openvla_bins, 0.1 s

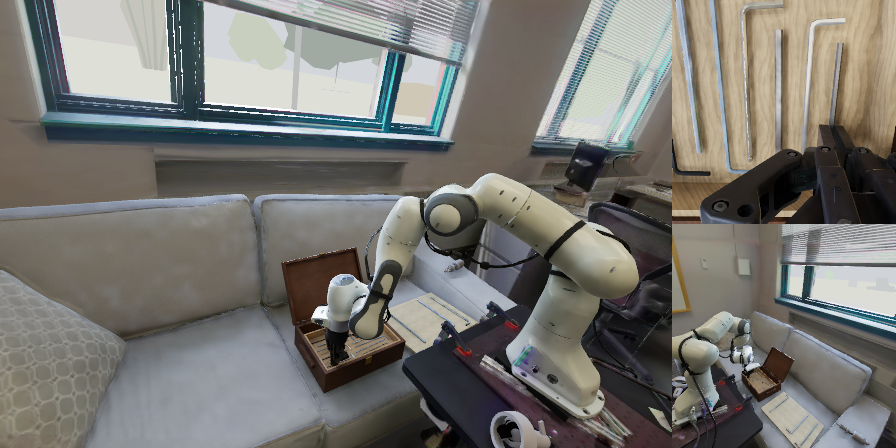R -4 482 1131, -7 91 40, 47 38 -79, 4. Camera 991, 16 -89 -43

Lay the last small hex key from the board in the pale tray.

128 128 128 128 128 128 50
